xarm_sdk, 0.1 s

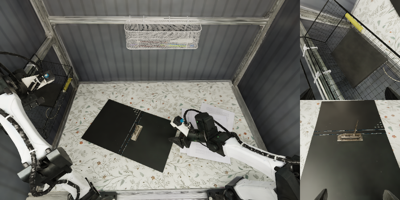R 259 -63 144, 37 75 -55, 89 -45 0, 68. L 330 504 398, 70 14 -70, -58 -47 -67, 92. Camera -120 61 880, 63 -2 -78, -2 -100 0
right.set_servo_cartesian([259.3, -63.0, 143.5, -179.7, -56.6, 63.2])
right.set_gripper_position(606)
left.set_servo_cartesian([330.2, 503.7, 398.2, -136.3, -14.1, -64.2])
left.set_gripper_position(818)

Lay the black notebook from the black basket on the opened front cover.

right.set_gripper_position(609)
left.set_servo_cartesian([338.2, 508.1, 403.7, -134.0, -14.1, -65.8])
left.set_gripper_position(820)
